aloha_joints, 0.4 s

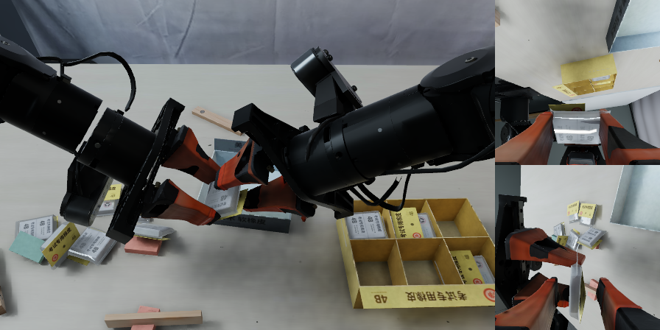R joints 28 95 -51 77 40 -29, 282 1 153, 19 77 -61, 4 -63 -78, 39. L joints -7 104 -60 -67 64 -52, 283 36 138, -8 -81 -58, 98 -17 12, 41. Camera -11 -12 476, 71 2 -71, 2 -100 -1
[-0.125, 1.812, -1.045, -1.164, 1.111, -0.900, 0.41, 0.482, 1.650, -0.897, 1.337, 0.689, -0.509, 0.39]

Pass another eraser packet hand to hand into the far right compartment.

[-0.127, 1.804, -1.045, -1.182, 1.102, -0.901, 0.00, 0.483, 1.650, -0.898, 1.340, 0.687, -0.509, 0.40]
